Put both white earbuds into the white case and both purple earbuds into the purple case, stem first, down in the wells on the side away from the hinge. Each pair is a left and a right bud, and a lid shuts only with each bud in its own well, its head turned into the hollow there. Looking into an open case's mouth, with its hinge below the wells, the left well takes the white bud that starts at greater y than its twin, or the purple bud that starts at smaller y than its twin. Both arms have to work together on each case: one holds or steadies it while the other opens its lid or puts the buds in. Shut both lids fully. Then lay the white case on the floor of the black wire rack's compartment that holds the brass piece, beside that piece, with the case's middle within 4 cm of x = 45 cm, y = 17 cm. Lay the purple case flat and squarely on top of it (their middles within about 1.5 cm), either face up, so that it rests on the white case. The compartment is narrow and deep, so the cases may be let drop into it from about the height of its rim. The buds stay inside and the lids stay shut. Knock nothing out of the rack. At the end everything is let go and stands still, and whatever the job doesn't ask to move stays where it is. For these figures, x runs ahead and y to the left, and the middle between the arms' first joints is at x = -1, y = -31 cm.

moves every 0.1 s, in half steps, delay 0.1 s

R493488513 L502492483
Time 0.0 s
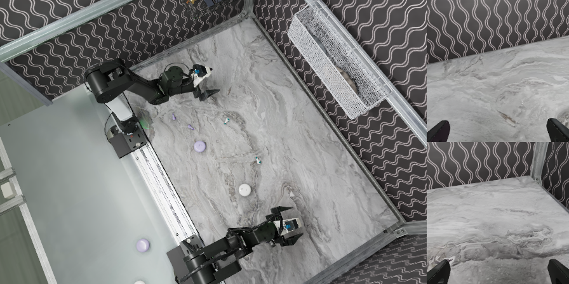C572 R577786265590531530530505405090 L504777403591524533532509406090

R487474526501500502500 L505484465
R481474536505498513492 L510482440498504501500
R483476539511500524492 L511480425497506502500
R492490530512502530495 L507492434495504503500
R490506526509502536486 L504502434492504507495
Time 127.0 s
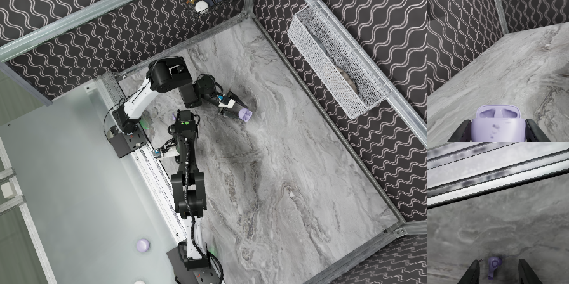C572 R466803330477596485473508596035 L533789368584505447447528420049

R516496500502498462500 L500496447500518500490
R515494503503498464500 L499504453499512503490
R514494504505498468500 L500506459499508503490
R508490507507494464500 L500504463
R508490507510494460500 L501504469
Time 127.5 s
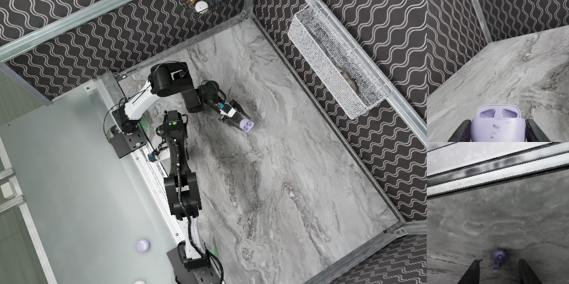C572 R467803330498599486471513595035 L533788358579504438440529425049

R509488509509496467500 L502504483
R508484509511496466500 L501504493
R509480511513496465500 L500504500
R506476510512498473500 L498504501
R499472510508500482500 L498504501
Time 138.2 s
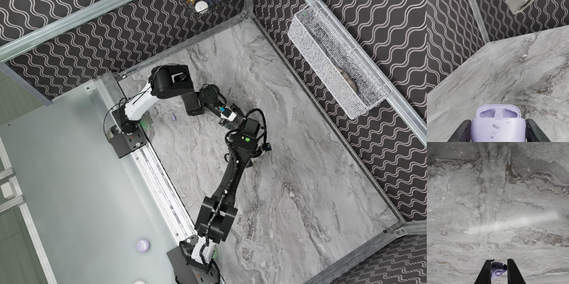C572 R526784323499600508519508402014 L533789356579505439440528425049

R527476540514560508500
R528478542515560510500
R529478539515562510500
R528478537515562510500
R530476541514562508500
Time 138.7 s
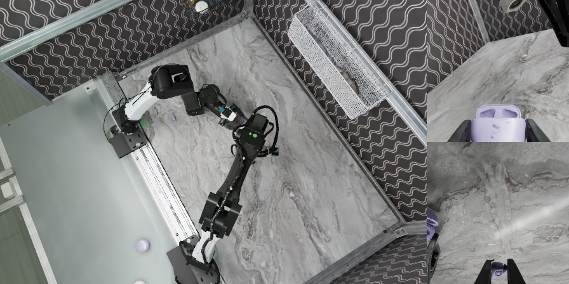C572 R531782328498599513484512402014 L533789356579505439440528425049

R530476545514560508500
R532478544513560511500
R532482544513560511500
R534484545513560511500
R531494547512556509500
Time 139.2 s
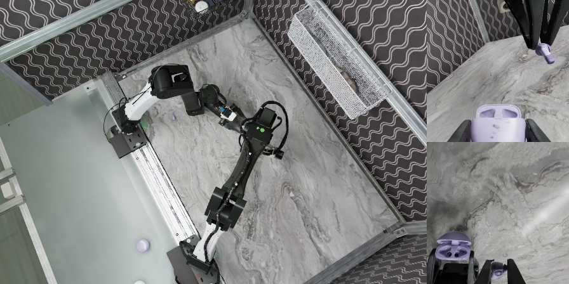C572 R537781336498599517451514414014 L533789356579505439440528425049

R526502547512552509500
R517502534509538509500
R507504528509524504500
R500502528510514501500
R500500528509508500500
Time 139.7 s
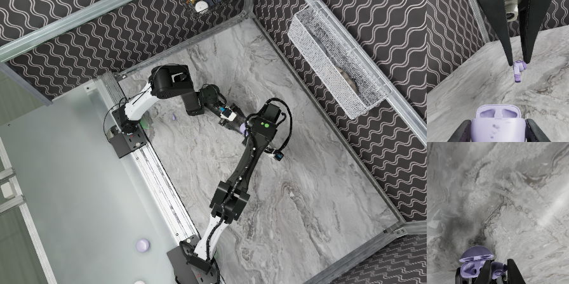C572 R539784340498598518434512426014 L533789356579505439440528425049

R499504531509506500500
R499508531509504500500
R496504534511504499500
R497496536514502497500
R495496535511502496500
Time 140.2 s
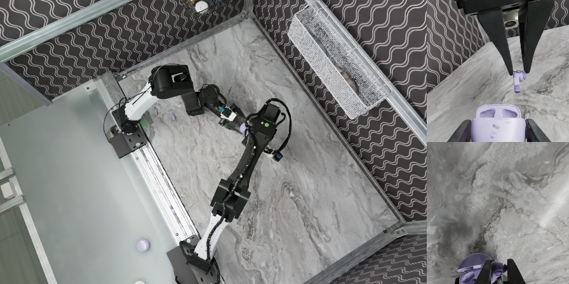C572 R539787341498598517432511427014 L533789356579505439440528425049

R494500533511502496500
R494504531510502497500
R497500527510502497500
R498500522508502498500
R499500519506502499500
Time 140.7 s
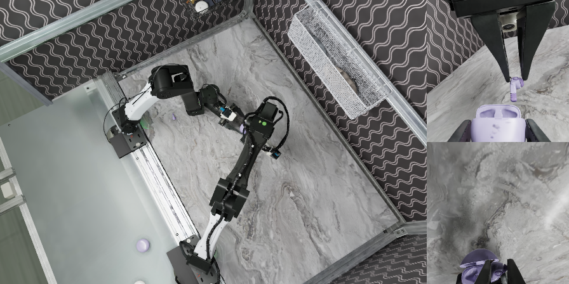C572 R538787344498598519433513427014 L533789356579505439440528425049

R501500518506502499500
R501498518508502498500
R499494519508502498500
R500492516508502498500
R498492513
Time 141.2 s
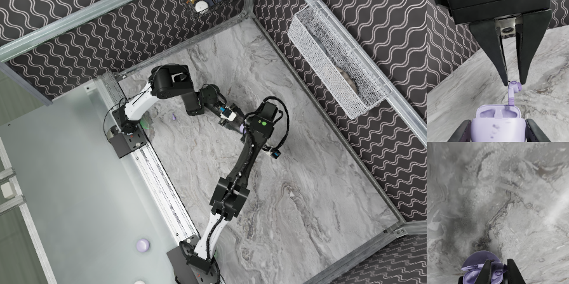C572 R538788345499598520432514428014 L533789356579505439440528425049

R499494507
R499494503
R500494500
R499496498
R499496498
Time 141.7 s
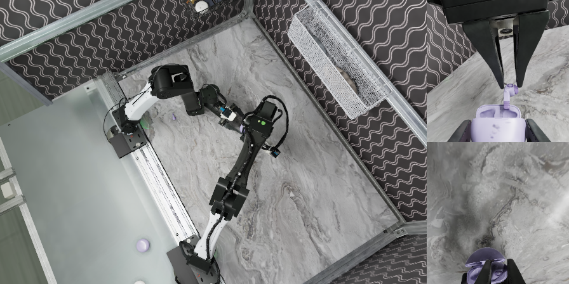C572 R538788346499598522432515428014 L533789356579505439440528425049

R499496498
R499494498
R499494498
R501494497
R500494500
R502494499
R497496504500500496500
R496496509499502494500
R496496509499502494500
R499496507499502494500
R505496504
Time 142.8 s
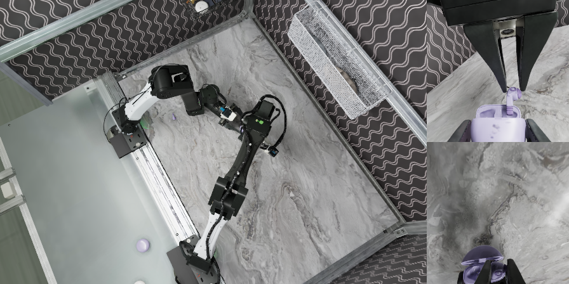C572 R536788347500598521432515428014 L533789356579505439440528425049

R510494501
R509496504
R508496502
R508496502
R504502500
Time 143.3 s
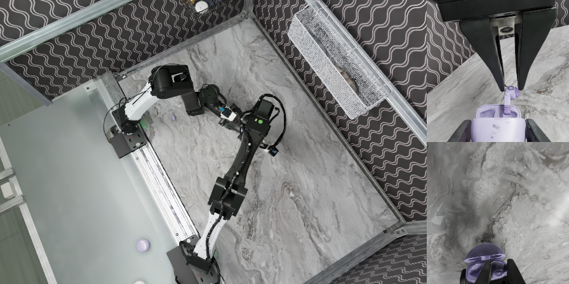C572 R537788347502598522432517429014 L533789356579505439440528425049

hold
R500504500
R500506500
R500506500
R498508501
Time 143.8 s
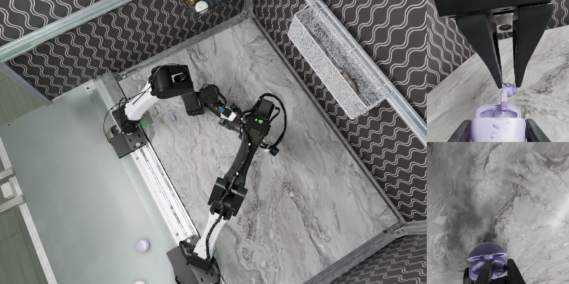C572 R538787347503598522432517429014 L533789356579505439440528425049

R500508500
R498506501
R498506501
R500506500
R500506500
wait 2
R500502500500500504500
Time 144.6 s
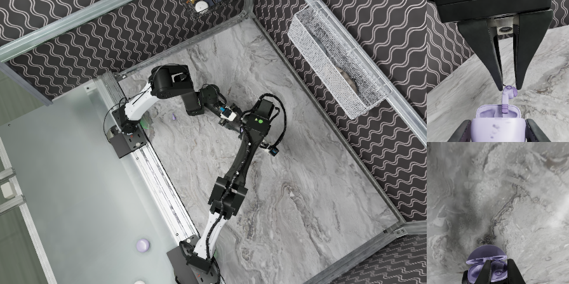C572 R538788347502598521432517429014 L533789356579505439440528425049

hold
hold
hold
hold
hold
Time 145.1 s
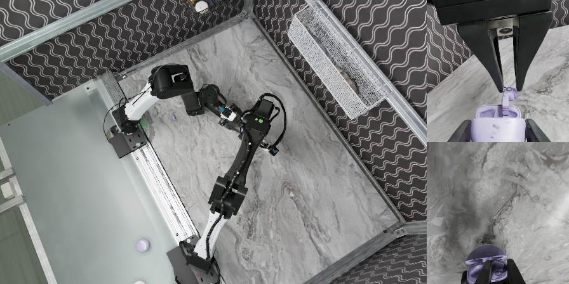C572 R537788347501598521432516429014 L533789356579505439440528425049

hold
hold
R499502503
R497502506
R496504509
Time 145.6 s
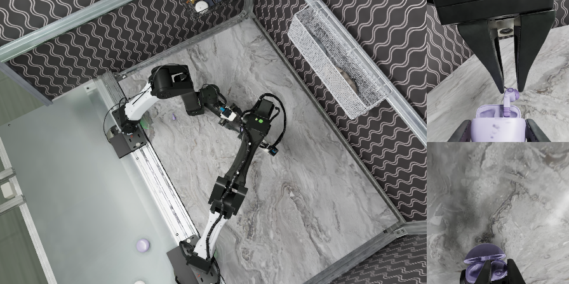C572 R537788348500598521432516429014 L533789356579505439440528425049

R496504509498500501500
R497504504
R497502502
R497500502
R497498502
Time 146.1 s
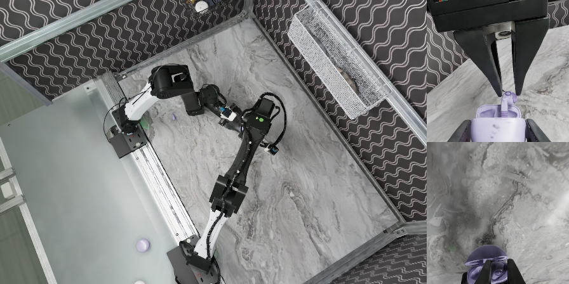C572 R537789348500598520431515429014 L533789356579505439440528425049

R497498502
R497500502
hold
hold
hold
hold
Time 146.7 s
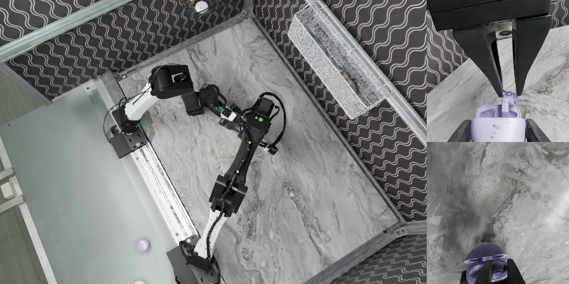C572 R536789349500598520431515429014 L533789356579505439440528425049

hold
R497502506
R494502510500498496500
R490506515
R490506515
R495504512
R495504512
R493506513
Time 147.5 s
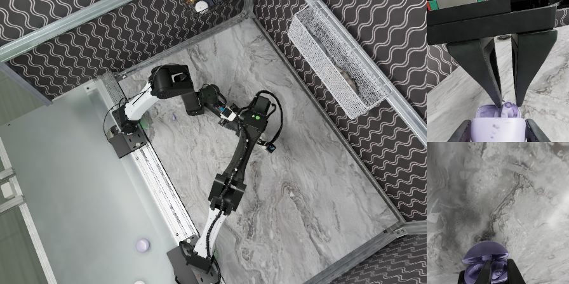C572 R535790350501598520432515428014 L533789356579505439440528425049

R492506514
R488508516
R486510517
R485510515
R487510514
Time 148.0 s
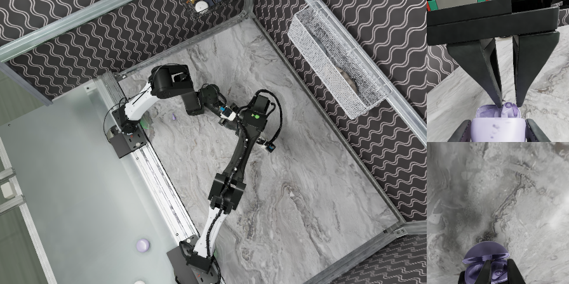C572 R535790351503598519431516429014 L533789356580505440441528424049

R487508514 L500498496
R489508513 L500498496
R489508513 L500498496
R487508514 L500498496
R489508513 L500498496
R488506511 L500496496
R493504508 L500496496
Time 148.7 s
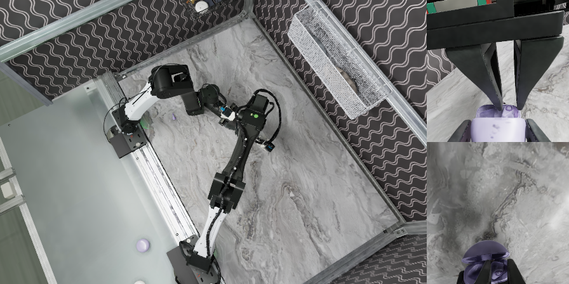C572 R534791352503598519431516429014 L533790356580506440441527424049

R496500505 L501496497
R496500505 L501496497
R496500505 L501496497
R496500505 L501496497
R496500505 L501496497
R497500504 L501496497
R497500504 L501496497
R497500504 L501496497
R497500504 L501496497
R497500504 L501496497
R497500504 L501496497
R497500504 L501496497
R497500504 L501496497
hold
R500498500
R502496499
R502496499
R501496497
R501496497501500502514
R502496499501502502512 L501496497
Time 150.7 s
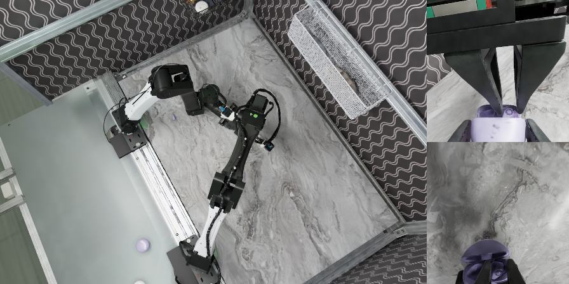C572 R534792352502598519432515428019 L533790356580506440441527424049

R503492496500502500506
R503492498
R503492498
R503492498
R503492498
R503492498
R503492498
R503492498
R502492499
R502492499
R502494499
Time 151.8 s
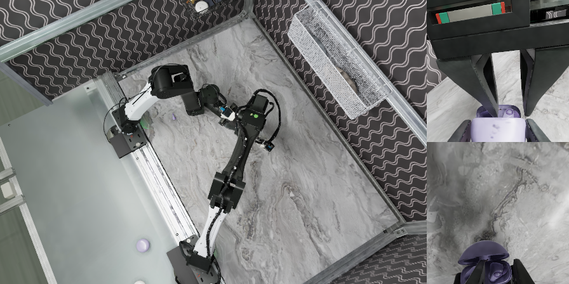C572 R534791352501598519432515428025 L534789356580505440441528424049

R502496499
L498504501
L498504501
L498504501
L498504501
L498504501
L498504501
L498504501
R500496500 L498504501
R498492501 L498504501
R496484500503500498500 L500504500
R495478498 L501504502
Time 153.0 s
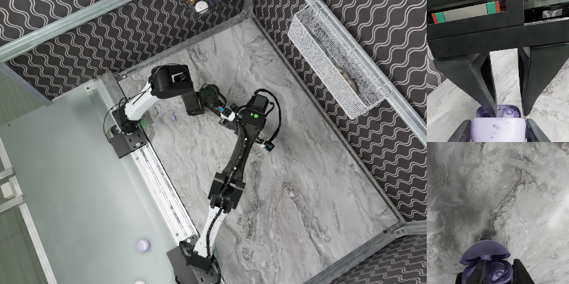C572 R534790352501598520432515428025 L533788355578504438440529426049

R495470491505500497500 L502506508
R498458488505500497500 L502506508
R508444473503500496500 L503506510
R520436459497500499500 L504508511500494504490
R513430445496498497500 L504510511493500516490
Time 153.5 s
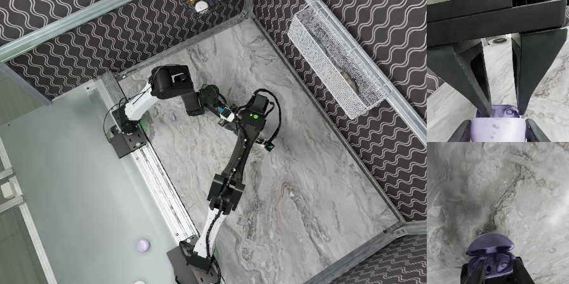C572 R533787352500597523432516428025 L533788354577503437439530427049

R505428431494496494500 L505510513484506525490
R481444421495484487500 L504510516477512533490
R463458422496472481500 L501508513473516538490
R457476439502462476500 L496512518473516542490
R453484462508454473500 L495512519472516543490
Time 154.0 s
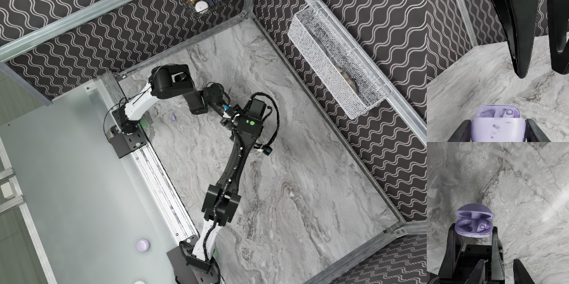C572 R524777343497596526442520421025 L534787353570506429429516431049

R460494474510454469500 L494512517478510535490
R470496475510454469500 L493512516485504527490
R477496479511456466500 L493514516491500521490
R479494479513456465500 L495512516493496516490
R480496481512456464500 L497508520495496512490
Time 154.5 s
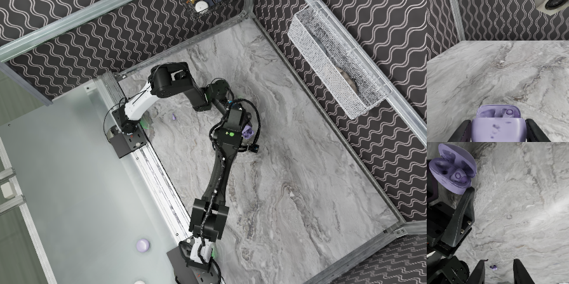C572 R510777341497594535473533410025 L533788353565508424424502435049

R481498483513456463500 L499506519496494509490
R484498488512458461500 L498504517498496508490
R485500490512458461500 L500502512498496505490
R488500495514460460500 L498502505
R488502495514460460500
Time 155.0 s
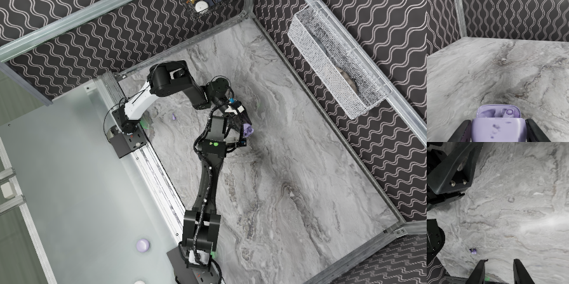C572 R499778340497590544507544411025 L533788355566509425425498434049

R490502499516460459505 L500504500
R490500503518460458505 L500504500
R491500508518460458500
R490500510519462457500
R492500514519462457500
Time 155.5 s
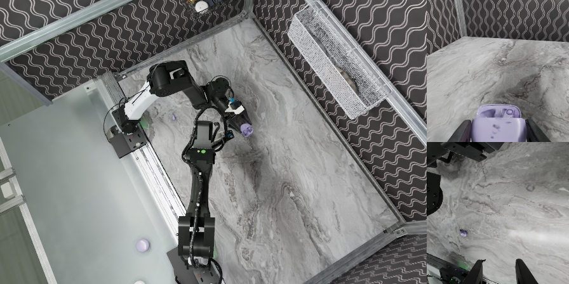C572 R490780342495585553540550423030 L533788355566509425425498434049

R493502516519464457500
R494500522522464458500
R496502525524466457500
R495504528524466457505
R494506531524466457505
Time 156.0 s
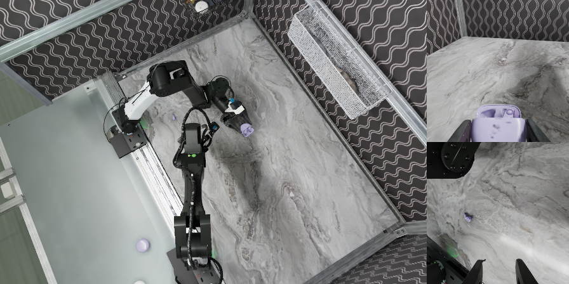C572 R481782346492578562568549446032 L533788355566509425425498434049

R495510537524466457500
R495522540523468455500
R495532540520468454500
R493536541520470454500
R492534543523470455500
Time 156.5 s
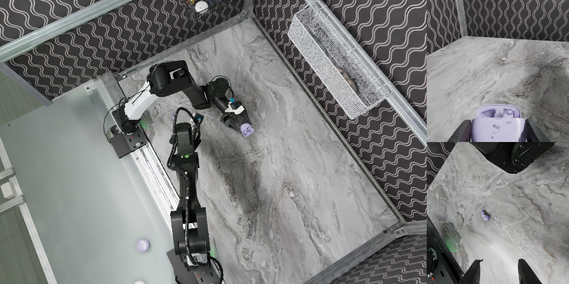C572 R473783354487570570588541475034 L533789355566509426425498433049

R490534547526470456500
R486540549526472456500
R486542549527474458500
R498532538520484466500
R507526533518490471500
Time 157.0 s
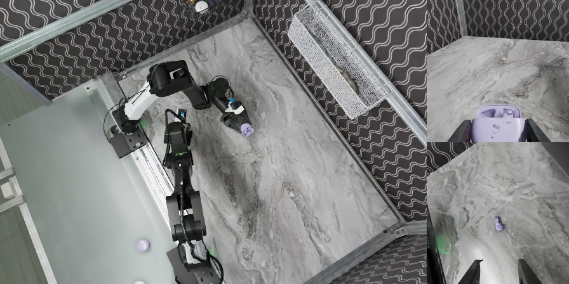C572 R464791362483563576597525502034 L533789355566509426425498433049

R512520530517496477500
R512522530515498478500
R512526525512500480500
R515520523511502482500
R522514522509506488500
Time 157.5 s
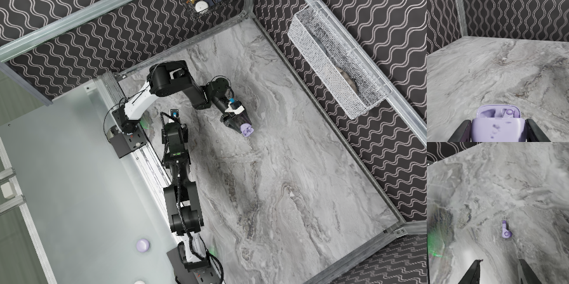C572 R461796365481560578598516512034 L533789355566509426425498433049

R525512520509508491500
R527512519507510492500
R528516517507512492500
R528516517504512491500
R528510514504512491500
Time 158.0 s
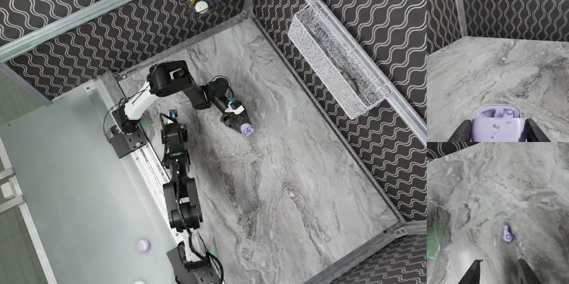C572 R460798366480559579598515513034 L533788355566509426425498433049

R529506511502512492500
R530502513505512493500
R530500513505512493500
R530502513505512493500
R528504509503510494500
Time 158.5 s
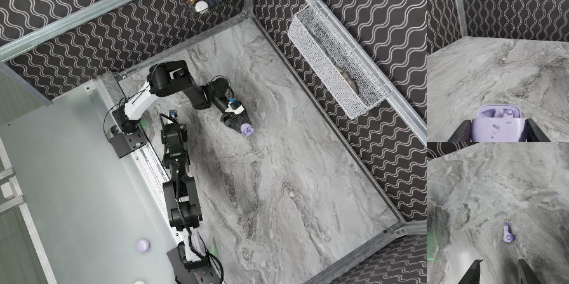C572 R461798367482558579598514512034 L533788355566509426425498433049

R523504508502508495500
R515500506501506497500
R511498503
R506498503
hold
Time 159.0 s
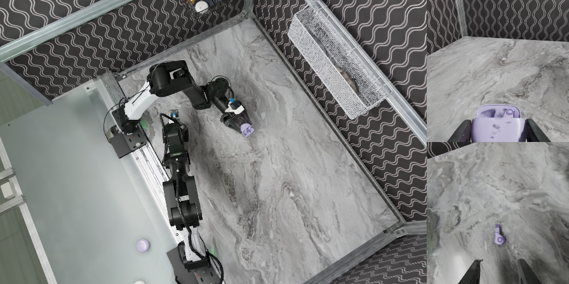C572 R463799367486558580599511509034 L533788355566509426425498433049

hold
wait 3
R497510506500502500500
R494518515500506500500
R492528523500512500500
R491528525502514499500
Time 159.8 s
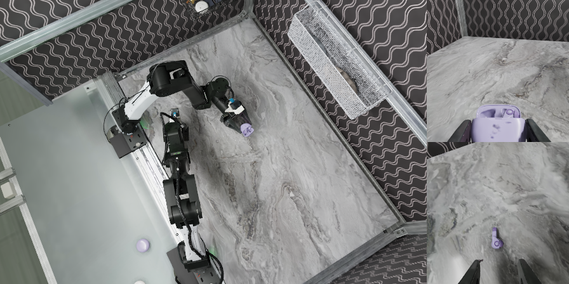C572 R464801370488558581599511507034 L533788355566509426425498433049

R492518518503512501500
R490512515503508501500
R490508515504506503500
R491508517504506503500
R489512513
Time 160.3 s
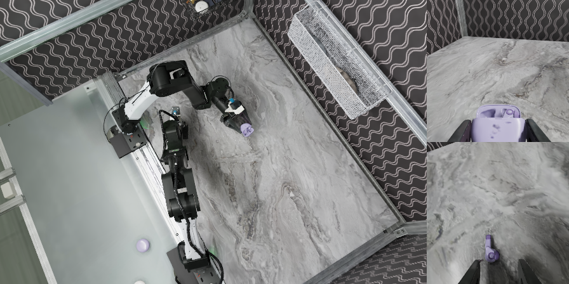C572 R464805374493557582599510501034 L533788355566509426425498433049

R489512509
R489512509
R489510509
R488506507
R490504503
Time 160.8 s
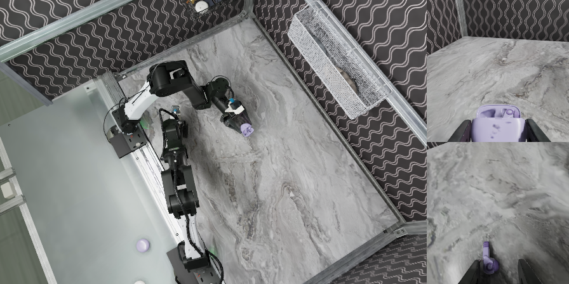C572 R463808376494557582599510500034 L533788355566509426425498433049

R490500499
R490498499
R490500499
R490500499
R492500498
R495500498
hold
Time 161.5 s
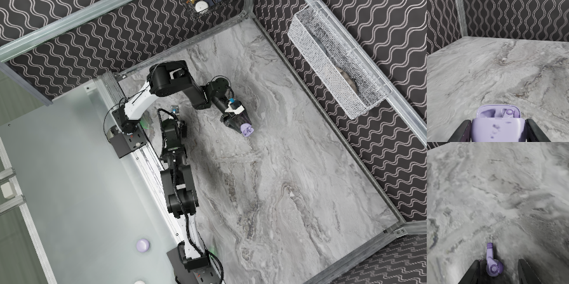C572 R462808376493557582599511500034 L533788355566509426425498433049

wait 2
R498500497
R495498496
R495498496499500498495
R497498495499500498495
R500498496500500500491
R501500497500500500491
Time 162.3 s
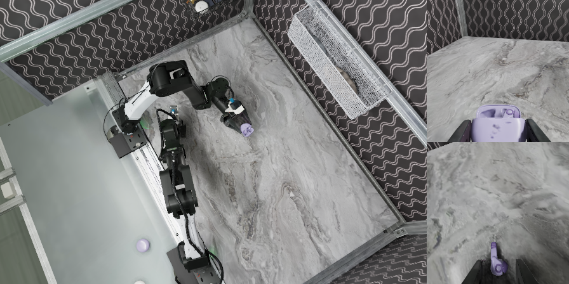C572 R461808376494557582599511500027 L533788355566509426425498433049

R503500496500500500491
R503500496498500501491
R503500496498500501491
R503500496497500499492
R505484493497500499493
